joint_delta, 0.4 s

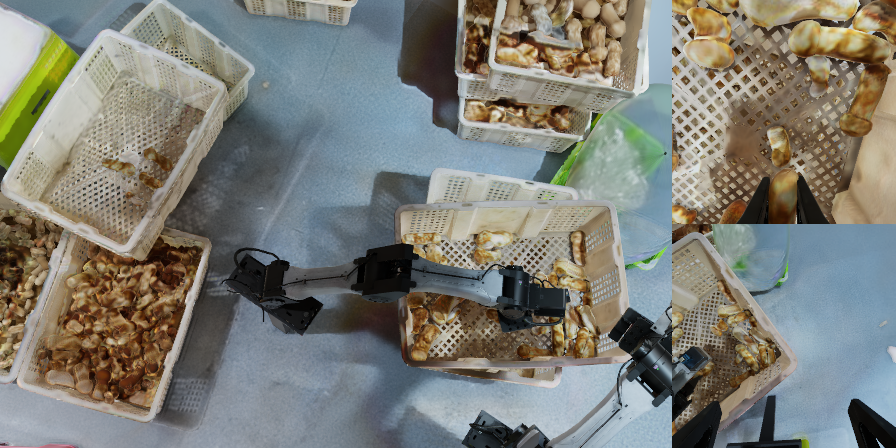R joints -13 77 98 -84 -5 -11, 279 -362 679, 46 -2 -89, -3 -100 1, 94. L joints -62 140 126 -65 -3 -15, 249 -148 423, 14 -14 -98, -73 -68 -1, 20. Camera -241 -17 2209, 24 16 -96, 56 -83 0

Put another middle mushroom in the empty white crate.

R500500500500500500501 L528353396470487442497
